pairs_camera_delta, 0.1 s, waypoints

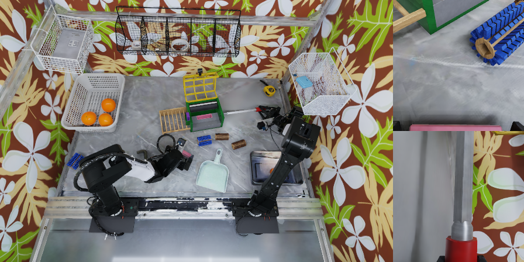R 339 -114 1120, -66 -54 52, -3 -68 -74, 24. L -62 105 1035, 41 -32 86, 86 46 -24, 89. Camera 981, 2 -49 -87

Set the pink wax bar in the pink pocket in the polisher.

R: position x=+0 y=+0 z=+0 grip=-6 | L: rotation rx=+0.1 ry=-0.2 rz=+0.1 grip=-5
